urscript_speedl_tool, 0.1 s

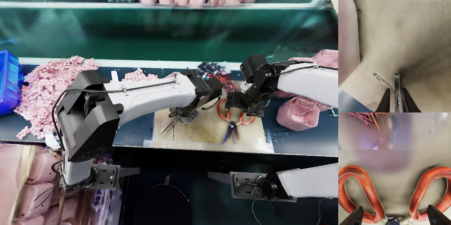R 265 535 214, 0 100 0, 95 0 -30, 86. L 24 540 201, -15 98 12, 69 19 -70, 18. Camera 565, -3 93 37, 100 3 0

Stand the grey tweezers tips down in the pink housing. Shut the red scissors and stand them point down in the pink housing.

speedl(in_tool([0.002, -0.002, 0.024, -0.01, -0.02, 0.00]), a=5) # right
rq_move(25) # right
speedl(in_tool([0.003, 0.001, 0.017, 0.00, 0.00, 0.00]), a=5) # left
rq_move(210) # left
